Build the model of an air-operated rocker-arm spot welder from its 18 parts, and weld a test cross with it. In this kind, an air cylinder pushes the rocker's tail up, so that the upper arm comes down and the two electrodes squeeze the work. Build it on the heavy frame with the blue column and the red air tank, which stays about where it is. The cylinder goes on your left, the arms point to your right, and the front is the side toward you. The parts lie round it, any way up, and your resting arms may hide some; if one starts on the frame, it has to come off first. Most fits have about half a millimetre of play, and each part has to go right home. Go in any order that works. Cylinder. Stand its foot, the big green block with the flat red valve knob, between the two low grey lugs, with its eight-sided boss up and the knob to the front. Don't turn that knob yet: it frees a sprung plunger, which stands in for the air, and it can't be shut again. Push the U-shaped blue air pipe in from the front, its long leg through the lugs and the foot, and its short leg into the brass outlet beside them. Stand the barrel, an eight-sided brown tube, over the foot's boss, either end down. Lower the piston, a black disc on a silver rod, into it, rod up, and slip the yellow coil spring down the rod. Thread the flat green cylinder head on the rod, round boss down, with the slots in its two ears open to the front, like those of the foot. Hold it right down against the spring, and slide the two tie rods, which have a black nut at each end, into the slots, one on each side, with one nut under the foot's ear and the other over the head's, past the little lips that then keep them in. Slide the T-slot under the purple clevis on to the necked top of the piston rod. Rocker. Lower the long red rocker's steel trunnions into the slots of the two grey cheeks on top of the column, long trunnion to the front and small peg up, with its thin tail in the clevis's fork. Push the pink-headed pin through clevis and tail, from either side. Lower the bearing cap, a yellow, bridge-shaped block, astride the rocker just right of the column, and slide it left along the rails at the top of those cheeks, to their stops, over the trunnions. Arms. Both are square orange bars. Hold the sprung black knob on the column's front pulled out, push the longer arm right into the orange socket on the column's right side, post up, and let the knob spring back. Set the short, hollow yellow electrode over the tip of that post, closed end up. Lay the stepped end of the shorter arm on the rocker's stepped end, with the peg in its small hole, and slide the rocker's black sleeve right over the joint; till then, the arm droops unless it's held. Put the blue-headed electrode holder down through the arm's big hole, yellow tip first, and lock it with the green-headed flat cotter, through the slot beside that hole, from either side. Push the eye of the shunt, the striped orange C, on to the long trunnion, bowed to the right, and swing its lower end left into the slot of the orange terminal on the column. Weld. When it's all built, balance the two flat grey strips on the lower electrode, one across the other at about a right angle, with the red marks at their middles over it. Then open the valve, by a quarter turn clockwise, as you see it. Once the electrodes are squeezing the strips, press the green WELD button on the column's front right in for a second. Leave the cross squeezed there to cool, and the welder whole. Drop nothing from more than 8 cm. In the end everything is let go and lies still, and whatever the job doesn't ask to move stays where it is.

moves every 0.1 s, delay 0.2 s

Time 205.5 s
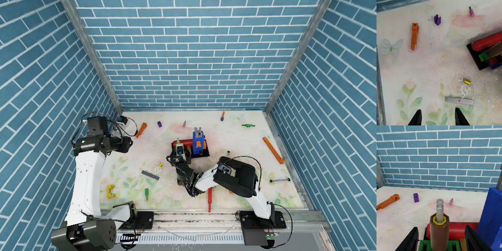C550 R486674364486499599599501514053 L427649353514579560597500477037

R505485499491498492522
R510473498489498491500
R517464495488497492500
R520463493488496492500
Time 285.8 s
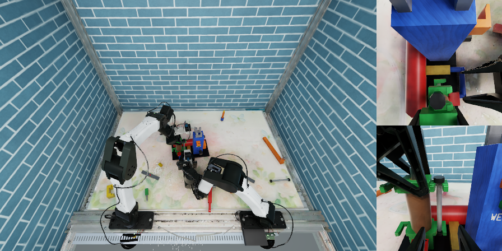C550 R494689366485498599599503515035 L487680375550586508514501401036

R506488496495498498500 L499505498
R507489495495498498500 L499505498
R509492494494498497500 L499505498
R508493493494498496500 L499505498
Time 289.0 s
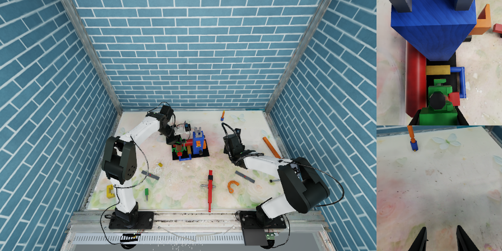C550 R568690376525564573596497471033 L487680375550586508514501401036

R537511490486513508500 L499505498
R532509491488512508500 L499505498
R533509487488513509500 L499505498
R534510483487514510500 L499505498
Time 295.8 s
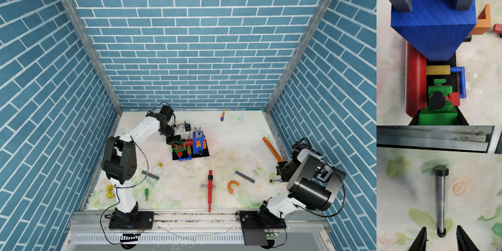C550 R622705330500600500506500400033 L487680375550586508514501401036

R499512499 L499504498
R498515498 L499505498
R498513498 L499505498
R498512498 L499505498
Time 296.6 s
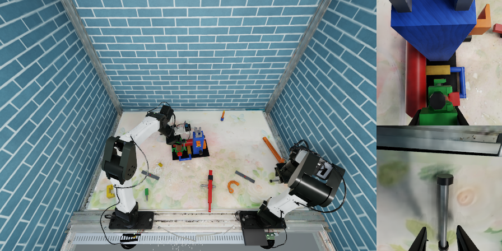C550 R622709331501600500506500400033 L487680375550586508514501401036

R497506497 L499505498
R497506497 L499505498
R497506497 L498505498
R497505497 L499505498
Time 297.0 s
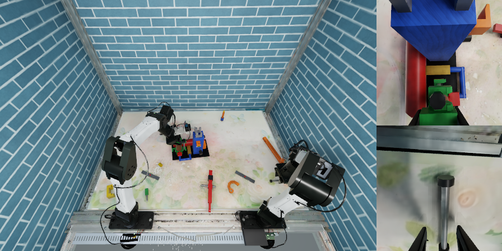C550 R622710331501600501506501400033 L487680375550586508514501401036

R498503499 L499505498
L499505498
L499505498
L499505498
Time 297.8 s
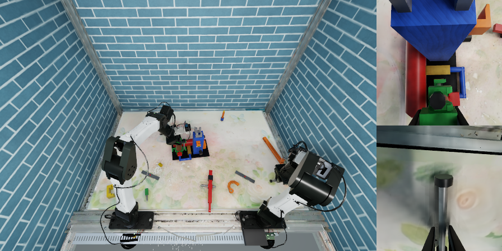C550 R622711330500600500507500400010 L487680375550586508514501401036

R499500500500500500494 L499505498
R499500500500500500494 L499505498
L499505498
L498505498
L499505498
L499505498
L498505498
L499505498
L499505498
L499505498
R498497497499500501494 L499505498
R496495494498500502494 L499505498
R496490494497500502494 L499505498
R496485494498500502494 L499505498
R497481496498501500494 L499505498
R500478500499501498494 L499505498
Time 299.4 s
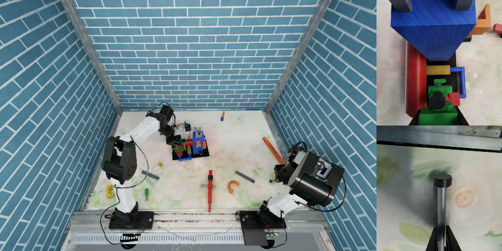C550 R621711329499600499507499400007 L487680375550586508514501401036

R498476506498500495494 L499505498
R496476509498499493494 L498505498
R484476514497495490494 L499505498
R477477517497492487494 L499505498
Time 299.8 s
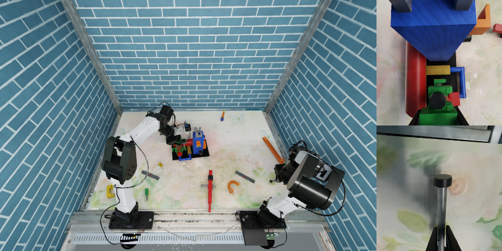C550 R619707328499600497508497400007 L487680375550586508514501401036

R478479516498492487494 L499505498
R478479515500492487494 L499505498
R477478514501492486494 L499505498
R478478514502492486494 L499505498
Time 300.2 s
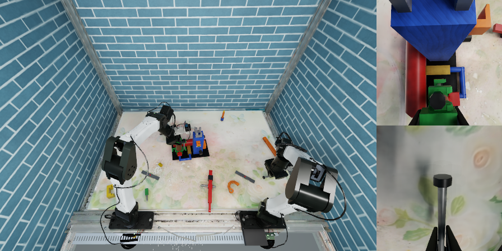C550 R609703334508600495522494403007 L487680375550586508514501401036

R474477513504491486494 L499504498
R474477511505491486494 L499505498
R475477510506492487494 L499505498
R474477508507491488494 L499505498
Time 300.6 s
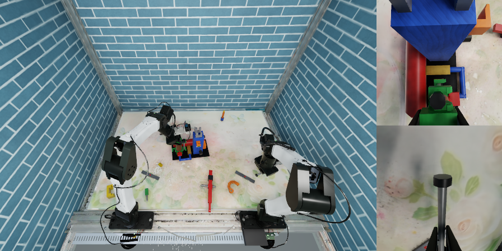C550 R596699337519598499537492408007 L487680375550586508514501401036

R473476507509491488494 L499505498
R474476507510491489494 L499505498
R473475505511491489494 L499505498
R473474503512491490494 L499505498
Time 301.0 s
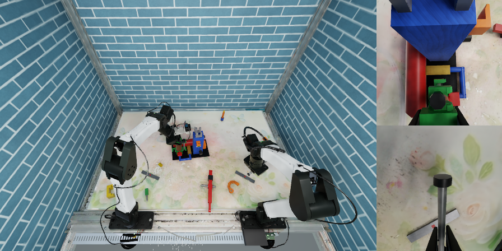C550 R586696338526596506550493413007 L487680375550586508514501401036

R475475503512492491494 L499505498
R474473501514492493494 L499505498
R473472499516491494494 L499505498
R476473499515492495494 L499505498
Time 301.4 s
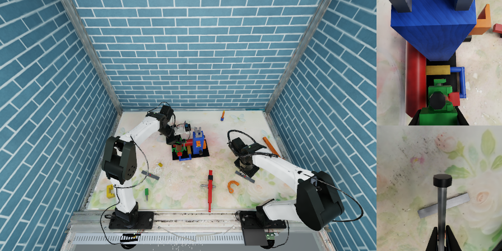C550 R574692337529594518562495422007 L487680375550586508514501401036

R476473497516491496494 L499505498
R475473495516491496494 L498505498
R477474495516491497494 L499505498
R476472493516491500494 L499505498
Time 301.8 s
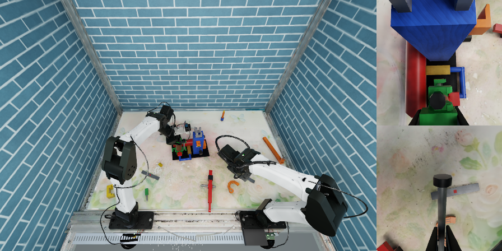C550 R562687333527590534575502434007 L487680375550586508514501401036

R476470492517491502494 L499505498
R479472493516492502494 L499505498
R478471491517492504494 L498505498
R477470488517491505494 L498505498
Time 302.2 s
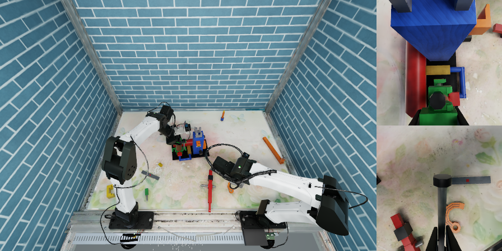C550 R552683327519586547585510448007 L487680375550586508514501401036

R480472490516492505494 L499505498
R484473493514494506494 L499505498
R487474496513495507494 L498505498
R485473494513494508494 L499504498
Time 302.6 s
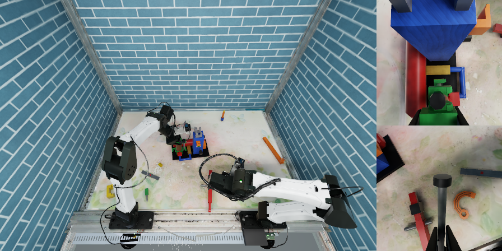C550 R546680321509583555590517460007 L487680375550586508514501401036

R483473492513493508494 L499505498
R480473492513492508494 L499505498
R476473493512491509494 L499505498
R473471493512490510494 L499505498
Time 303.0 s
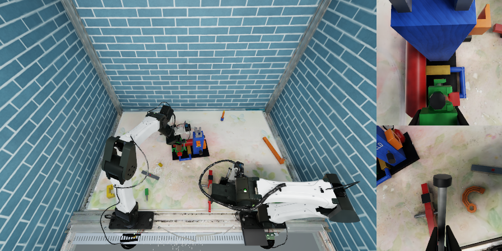C550 R541677316498579561592524471007 L487680375550586508514501401036

R471471493512489511494 L499505498
R462471499512490511494 L498505498
R454472506512491511494 L499505498
R447473511513491510494 L499505498
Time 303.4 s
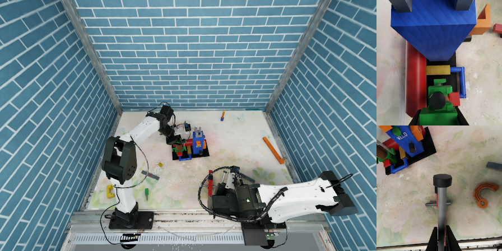C550 R534674311486575564594530485007 L487680375550586508514501401036

R456476510512492508494 L499505498
R455475513513493508494 L499505498
R452473516513494508494 L498505498
R448473518514495508494 L498505498
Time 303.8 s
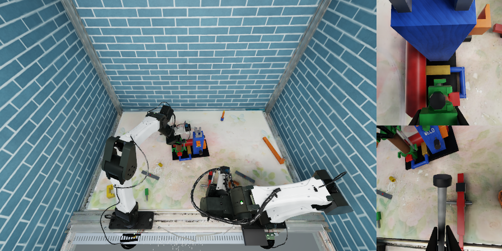C550 R522672311475571566594535498007 L487680375550586508514501401036

R446473520515495508494 L499505498
R446472522516495508494 L499505498
R448471522516496508494 L498505498
R447470524517497508494 L499505498
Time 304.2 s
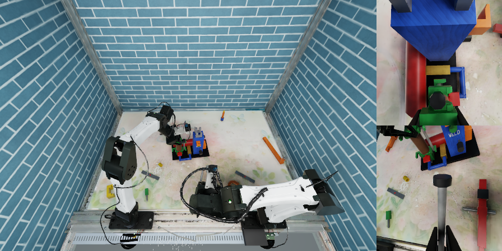C550 R509672315470565570593535508007 L487680375550586508514501401036

R447469526518497508494 L499505498
R449469526518498508494 L499505498
R450469528519499508494 L499505498
R450468530520500508494 L499505498
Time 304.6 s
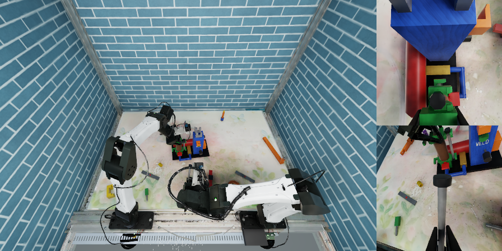C550 R497672319466559574593533517007 L487680375550586508514501401036

R452468530519500509494 L499505498
R454468533520501508494 L498505498
R455468535521502508494 L499505498
R457468534521503508494 L499505498
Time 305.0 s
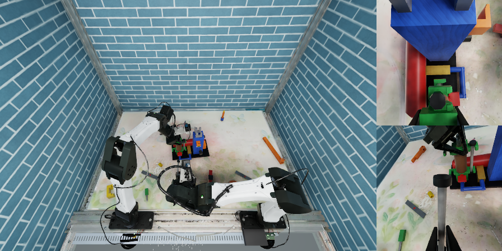C550 R484672326463549579592530525007 L487680375550586508514501401036

R461471536521505507494 L498505498
R463473539522506507494 L499505498
R468473537520506507494 L499505498
R473478538520507506494 L498505498
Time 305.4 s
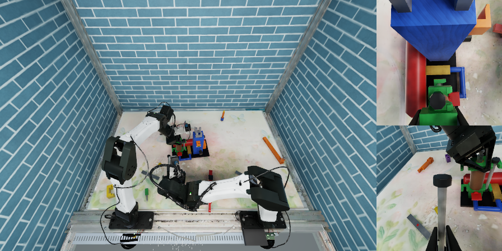C550 R473673334462537585592523531007 L487680375550586508514501401036

R477480537519508505494 L499505498
R481481535518509506494 L499505498
R485483533516509505494 L499505498
R490482529515509506494 L499505498
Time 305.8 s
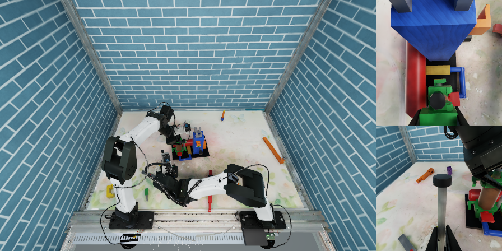C550 R465678346466524591594512531007 L487680375550586508514501401036

R492481527514508507494 L499505498
R495482524513508507494 L499505498
R497483523512508507494 L499505498
R499483522511509507494 L499505498
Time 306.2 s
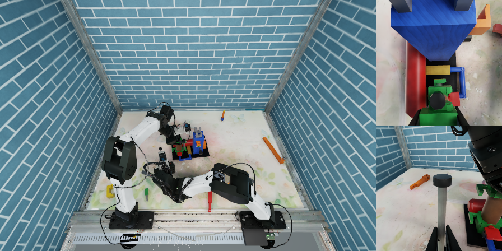C550 R463681352471517594596506529007 L487680375550586508514501401036

R500484521511509507494 L498505498
R502486519510509507494 L499505498
R504488518509509506494 L499505498
R509493516508510506494 L499505498
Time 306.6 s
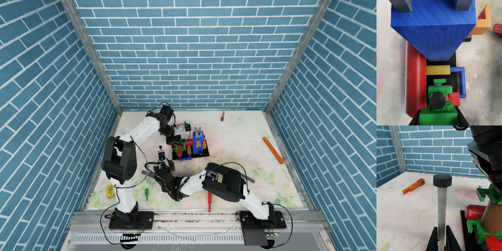C550 R462683357475510596597501525007 L487680375550586508514501401036

R512495514507510507494 L499505498
R516500510505511507494 L498505498
R520504507504511507494 L498505498
R523506503503511507494 L499505498
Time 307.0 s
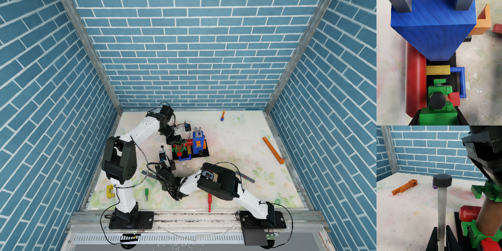C550 R465687361481506598598496519007 L487680375550586508514501401036

R525507501502510506494 L499505498
R520504502502509506494 L499505498
R518498504503508508494 L499505498
R516495505504507509494 L499505498
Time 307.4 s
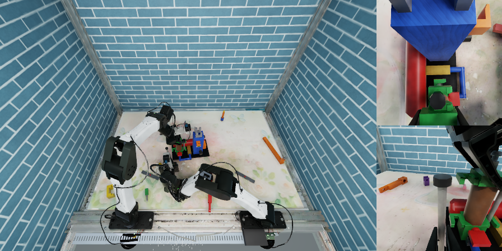C550 R471692361489505599599495511007 L487680375550586508514501401036

R516495505504506508494 L499505498
R513495507503506507494 L499505498
R509494509503505507494 L499505498
R507494511502504507494 L498504498
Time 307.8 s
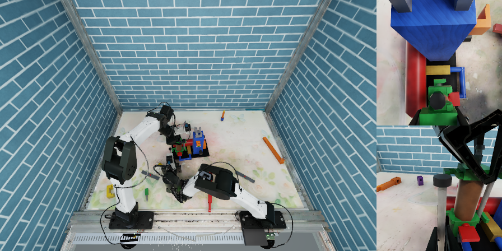C550 R475693361492503600600497508007 L487680375550586508514501401036

R507495512502504507494 L499505498
R506495512502504506494 L499505498
R504495509502503506494 L499505498
R502494506502502506494 L498505498
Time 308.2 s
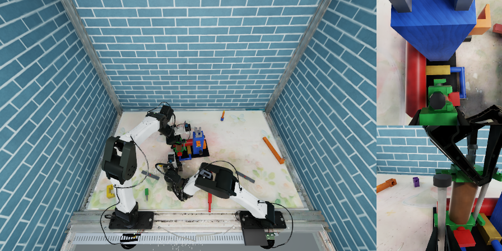C550 R477693363494503600600497506007 L487680375550586508514501401036

R500494504502501506494 L498505498
R499493503502501506494 L499505498
R499493503502501506494 L498505498
R500493503502502506494 L499505498
R500494503502501506494 L499505498
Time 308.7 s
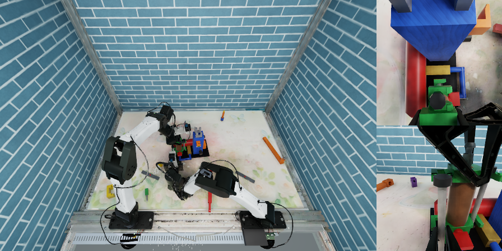C550 R478693364495503600600497505007 L487680375550586508514501401036

R499495503502501505494 L499505498
R499495502501501504494 L498505498
R499496501 L498505498
R500498500 L499505498
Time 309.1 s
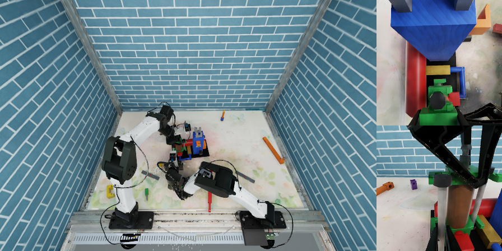C550 R478692365496501600600501504007 L487680375550586508514501401036

R500498500 L499505498
L499505498
L499505498
L498505498
L498505498
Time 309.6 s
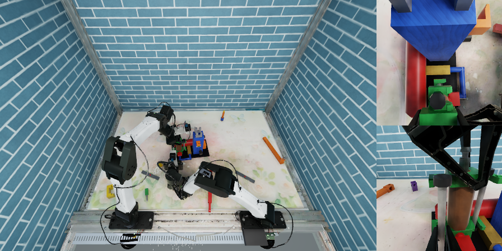C550 R477692365496501600600503504007 L487680375550586508514501401036

R500500502500499499494 L498505498
R499500503500497499494 L499505498
R499500505500496499494 L499505498
R500500506500495499494 L499505498
R499500505500494498494 L498505498
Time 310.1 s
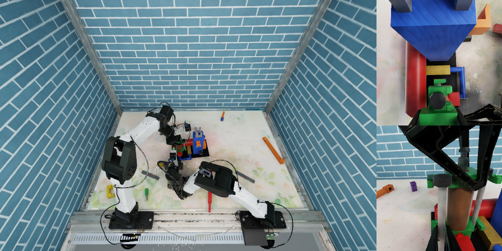C550 R478692366497501600600503503007 L487680375550586508514501401036

R498500504499493498494 L498505498
R498500502499494498494 L499505498
R498498500500495499494 L499505498
R498497499500496499494 L499505498
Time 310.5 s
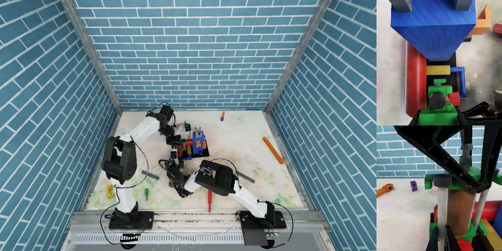C550 R478693368494501600600502506007 L487680375550586508514501401036

R498497499500497499494 L498505498
R499497499500497499494 L498505498
R499497499 L498505498
R500496499 L499505498
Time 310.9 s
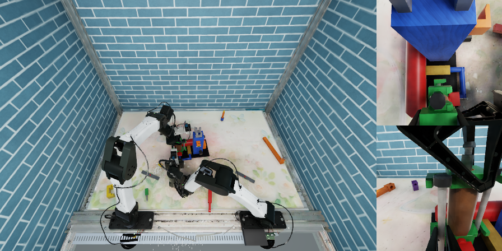C550 R478693368492501600600502508007 L487680375550586508514501401036

R500494500 L499505498
R500493500 L498505498
R499495501 L498505498
R500498500 L499505498
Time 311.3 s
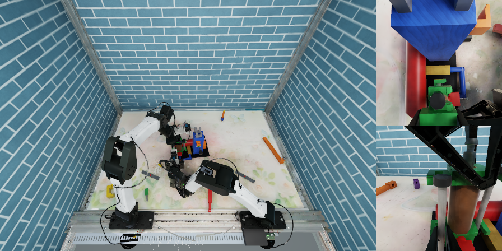C550 R478693368490502600600501510007 L487680375550586508514501401036

L498505498
R500501501 L498505498
R500501503 L499505498
R499500504 L499505498
R499500505 L499505498
R498501505 L498505498
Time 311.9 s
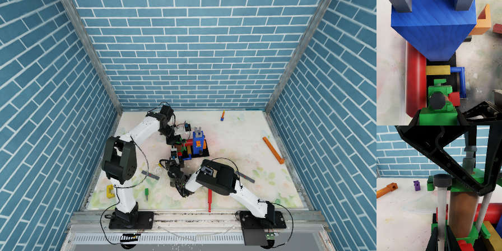C550 R478692368490501600600502510007 L487680375550586508514501401036

R497500505 L498505498
R497500506 L498505498
R497500506 L499505498
R497501505 L498505498
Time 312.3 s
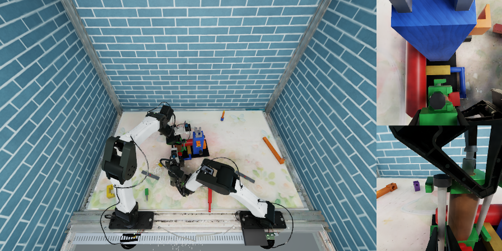C550 R478692369490501599599502510007 L487680375550586508514501401036

R498501504 L498505498
R498501504 L499505498
R498501504 L498505498
R498501504 L498505498
R499501503 L498505498
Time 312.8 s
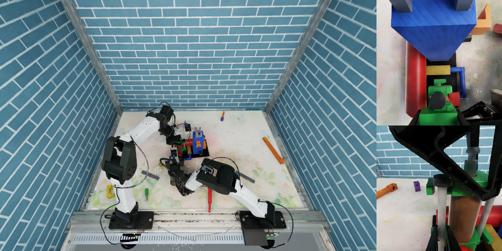C550 R477692369490502599599502510007 L487680375550586508514501401036

R499501502 L499505498
L498505498
L498505498
L498505498
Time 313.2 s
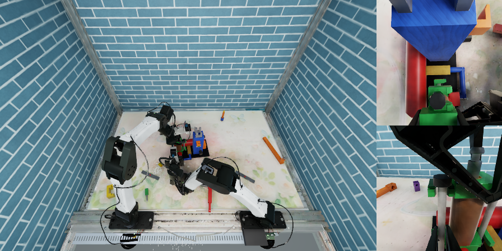C550 R477692370490502599599501510007 L487680375550586508514501401036

R500501500 L498505498
R500501501 L498505498
R500501502 L498505498
R500501503 L498505498
